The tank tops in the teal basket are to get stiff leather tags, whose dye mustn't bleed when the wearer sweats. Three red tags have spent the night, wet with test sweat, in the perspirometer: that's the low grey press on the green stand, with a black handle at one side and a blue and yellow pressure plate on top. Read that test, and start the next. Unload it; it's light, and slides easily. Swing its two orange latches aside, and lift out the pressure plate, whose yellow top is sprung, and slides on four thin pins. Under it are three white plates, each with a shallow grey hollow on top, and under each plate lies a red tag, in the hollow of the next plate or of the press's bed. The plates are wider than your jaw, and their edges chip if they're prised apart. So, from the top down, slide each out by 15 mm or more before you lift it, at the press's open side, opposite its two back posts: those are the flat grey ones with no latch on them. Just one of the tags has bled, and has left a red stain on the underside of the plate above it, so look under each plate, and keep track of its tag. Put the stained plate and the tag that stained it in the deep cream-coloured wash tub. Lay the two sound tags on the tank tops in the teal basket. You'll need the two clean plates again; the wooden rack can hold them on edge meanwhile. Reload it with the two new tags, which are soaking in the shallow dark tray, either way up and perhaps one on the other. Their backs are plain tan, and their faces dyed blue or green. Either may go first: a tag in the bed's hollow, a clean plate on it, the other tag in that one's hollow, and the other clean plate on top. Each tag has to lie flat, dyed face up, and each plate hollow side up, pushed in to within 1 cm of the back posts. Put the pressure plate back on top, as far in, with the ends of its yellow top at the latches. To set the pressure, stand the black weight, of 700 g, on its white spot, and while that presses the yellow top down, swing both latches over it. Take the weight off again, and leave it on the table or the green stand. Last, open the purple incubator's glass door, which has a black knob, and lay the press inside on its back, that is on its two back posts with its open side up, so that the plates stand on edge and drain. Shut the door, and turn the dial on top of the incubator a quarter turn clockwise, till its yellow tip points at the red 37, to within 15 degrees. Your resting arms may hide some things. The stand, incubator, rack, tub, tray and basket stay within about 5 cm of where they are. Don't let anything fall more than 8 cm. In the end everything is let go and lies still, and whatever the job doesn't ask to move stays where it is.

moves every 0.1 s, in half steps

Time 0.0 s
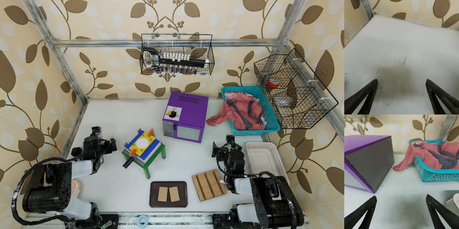C551 R562706368500530595600501500094 L406714377494558581598490514094

R493500496500502492500 L507502490492504500500
R485498492499504480500 L513506477482508499500
R451490477501502460491 L525484463472516501488
R428478466505500445491 L535454459469524501488
